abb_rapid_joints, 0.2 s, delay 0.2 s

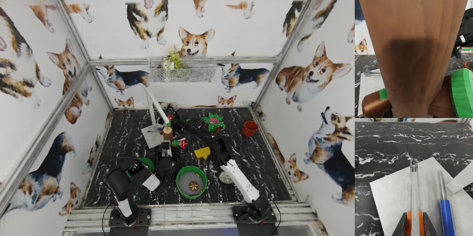R joints 35 161 148 -33 -38 -37, 478 167 63, 7 82 -56, 100 -4 6, 20. L joints -47 100 20 75 -43 -4, 333 115 134, 99 -7 -7, -7 -100 1, 50. Camera -129 70 893, 66 -1 -75, -2 -100 -1
T_ROB_R: MoveAbsJ [35.4,160.7,147.8,-33.3,-38.4,-37.2], vmax, fine, tool0;
T_ROB_R: g_MoveTo 20.1;
T_ROB_L: MoveAbsJ [-47.3,99.8,20.2,74.8,-42.7,-3.6], vmax, fine, tool0;
T_ROB_L: g_MoveTo 50.1;

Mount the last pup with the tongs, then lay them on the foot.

T_ROB_R: MoveAbsJ [35.6,164.8,151.2,-32.5,-38.0,-37.1], vmax, fine, tool0;
T_ROB_R: g_MoveTo 16.5;
T_ROB_L: g_MoveTo 38.8;
